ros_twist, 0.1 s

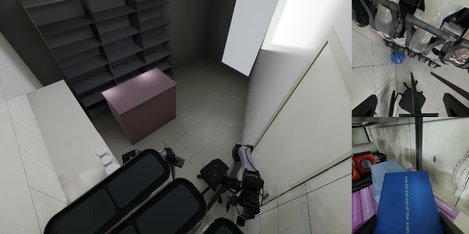R 438 -460 137, 87 46 -17, 45 -89 -7, 77. L 278 273 514, 44 -2 -90, -1 -100 1, 92. Camera 554 42 1526, -59 -25 -77, -39 92 0

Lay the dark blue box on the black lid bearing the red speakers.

right_twist: {linear: {x: 0.000, y: 0.000, z: 0.000}, angular: {x: 0.00, y: 0.00, z: 0.00}}
right_gripper: {position: 0.074}
left_twist: {linear: {x: 0.000, y: 0.000, z: 0.000}, angular: {x: 0.00, y: 0.00, z: 0.00}}
left_gripper: {position: 0.092}
